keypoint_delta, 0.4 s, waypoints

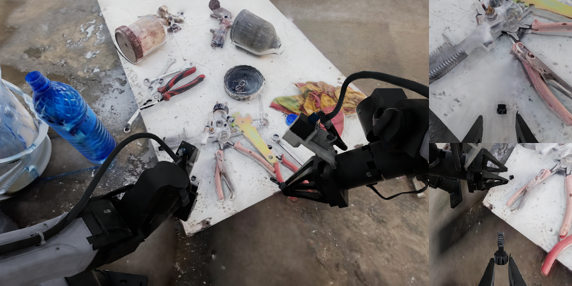R 115 446 139, -77 64 -5, 39 53 75, 13. L -87 538 186, 30 74 60, 88 3 -47, 34. Camera 562, -4 88 46, 100 5 0

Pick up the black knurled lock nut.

R500500500505507511495492490 L500516502508495501499497504
